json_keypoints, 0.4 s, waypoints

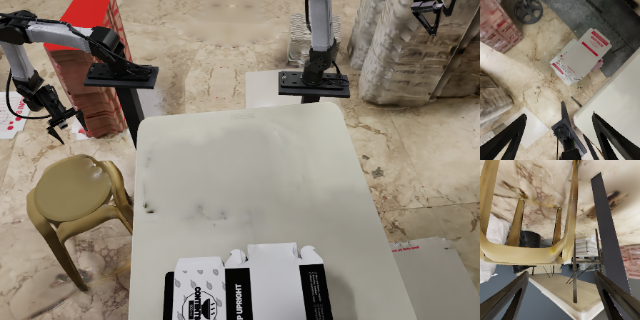R 42 -545 468, 49 52 -70, -75 66 -3, 92. L 113 562 1055, 28 40 -87, 82 -57 1, 92. Camera 957 133 1597, -59 -3 -80, -6 100 1
{"right": {"points": [-16.0, -607.2, 552.3, 84.2, -581.5, 469.7, 0.5, -507.5, 466.8]}, "left": {"points": [78.9, 514.1, 1159.2, 158.7, 530.5, 1054.9, 66.6, 593.9, 1054.3]}}

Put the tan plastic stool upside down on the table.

{"right": {"points": [-19.0, -542.9, 446.5, 86.6, -533.2, 367.2, 25.3, -440.0, 375.9]}, "left": {"points": [78.9, 514.1, 1159.6, 158.7, 530.6, 1055.3, 66.6, 593.9, 1054.7]}}
